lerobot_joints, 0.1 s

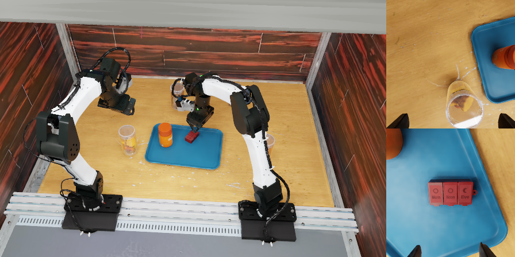R joints 36 119 99 -65 -3 -22, 335 -53 96, 5 8 -100, 85 -52 0, 55. L joints -11 76 71 -60 4 7, 300 237 211, 39 -15 -91, -33 -94 1, 84. Camera -606 -72 1093, 68 3 -73, 5 -100 1
{"right_j1.pos": 35.8, "right_j2.pos": 118.9, "right_j3.pos": 99.1, "right_j4.pos": -64.8, "right_j5.pos": -2.6, "right_j6.pos": -22.2, "right_grip.pos": 59, "left_j1.pos": -11.4, "left_j2.pos": 76.3, "left_j3.pos": 71.4, "left_j4.pos": -60.5, "left_j5.pos": 3.9, "left_j6.pos": 7.4, "left_grip.pos": 91}

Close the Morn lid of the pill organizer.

{"right_j1.pos": 35.5, "right_j2.pos": 117.6, "right_j3.pos": 98.6, "right_j4.pos": -65.8, "right_j5.pos": -1.9, "right_j6.pos": -22.5, "right_grip.pos": 59, "left_j1.pos": -11.4, "left_j2.pos": 76.3, "left_j3.pos": 71.4, "left_j4.pos": -60.4, "left_j5.pos": 3.9, "left_j6.pos": 7.4, "left_grip.pos": 92}
